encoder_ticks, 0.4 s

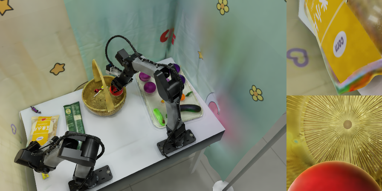R joints 15 104 83 -52 -26 -11, 366 -54 136, 13 49 -86, 52 -77 -37, 69. L joints 58 72 20 8 38 111, 238 418 81, 82 16 -55, -50 -26 -83, 60. Camera -417 143 1164, 54 -24 -81, -42 -91 -1
2220,3236,2994,1452,1748,1927,69,2711,2868,2279,2135,2481,3316,60

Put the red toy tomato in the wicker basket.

2225,3252,3001,1480,1727,1932,64,2711,2868,2279,2135,2481,3316,60
